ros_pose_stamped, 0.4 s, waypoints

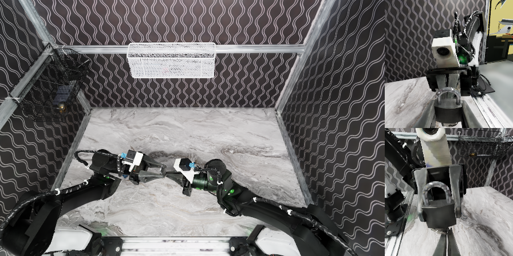R 197 18 236, 25 97 -9, 97 -25 0, 2. L 194 44 269, -18 -98 7, -98 17 -11, 32. Camera -121 -66 892, 63 0 -78, 0 -100 0
right_pose: {position: {x: 0.1967, y: 0.0184, z: 0.2364}, orientation: {x: -0.583, y: -0.453, z: -0.533, w: 0.414}}
right_gripper: {position: 0.0022}
left_pose: {position: {x: 0.1942, y: 0.0436, z: 0.2687}, orientation: {x: 0.407, y: -0.546, z: 0.500, w: 0.535}}
left_gripper: {position: 0.0321}

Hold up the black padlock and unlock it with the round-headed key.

right_pose: {position: {x: 0.1961, y: 0.0131, z: 0.2187}, orientation: {x: -0.596, y: -0.452, z: -0.526, w: 0.405}}
right_gripper: {position: 0.0000}
left_pose: {position: {x: 0.1951, y: 0.0438, z: 0.2504}, orientation: {x: 0.433, y: -0.536, z: 0.475, w: 0.547}}
left_gripper: {position: 0.0000}
